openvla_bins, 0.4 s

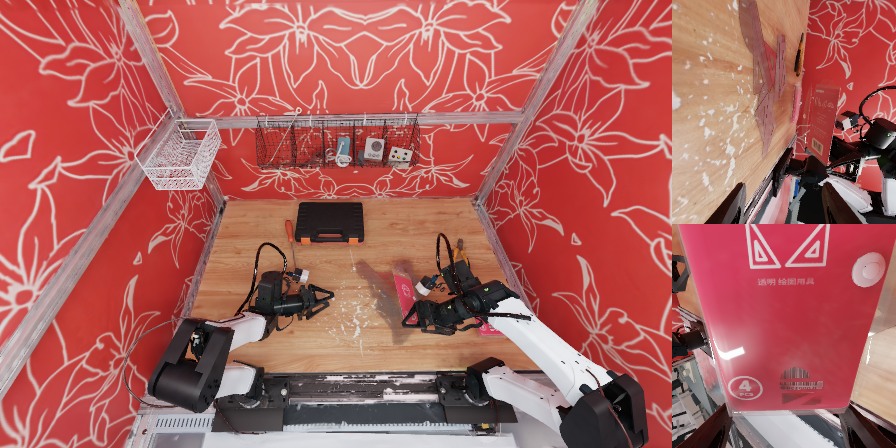R 220 279 758, -61 53 59, 79 37 50, 80. L -27 229 834, 92 -1 39, 27 -68 -68, 55. Camera 897, -2 -64 -77

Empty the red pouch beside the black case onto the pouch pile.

210 126 141 145 197 90 201 128 128 128 128 128 128 149
